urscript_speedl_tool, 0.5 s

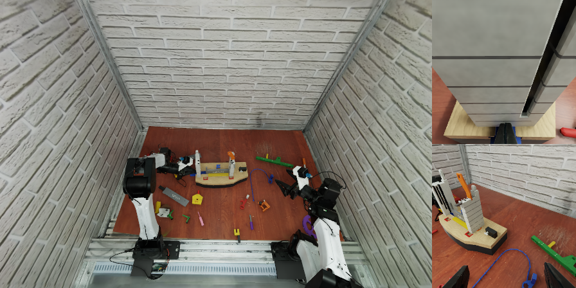R 316 703 369, -61 21 76, 77 -2 63, 76. L -105 847 472, 93 37 4, 4 -1 -100, 0. Camera 915, 1 79 62, 100 -2 0

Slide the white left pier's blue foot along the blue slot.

speedl(in_tool([0.000, 0.000, 0.000, 0.00, 0.00, 0.00]), a=5) # right
rq_move(47) # right
speedl(in_tool([0.008, 0.000, 0.020, 0.00, 0.00, 0.01]), a=5) # left
rq_move(255) # left
